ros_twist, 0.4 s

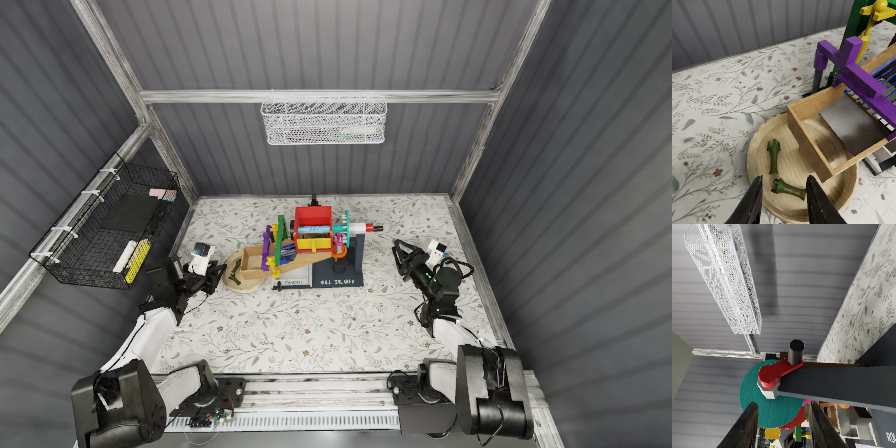R 336 -237 218, 87 50 4, 5 0 -100, 36. L 326 313 140, 81 -33 -49, -40 -91 -6, 29. Camera -119 -55 894, 63 0 -78, -1 -100 -1

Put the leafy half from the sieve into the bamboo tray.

right_twist: {linear: {x: -0.007, y: -0.002, z: 0.001}, angular: {x: 0.01, y: -0.01, z: 0.01}}
right_gripper: {position: 0.036}
left_twist: {linear: {x: -0.049, y: -0.012, z: 0.017}, angular: {x: 0.01, y: 0.04, z: 0.00}}
left_gripper: {position: 0.030}
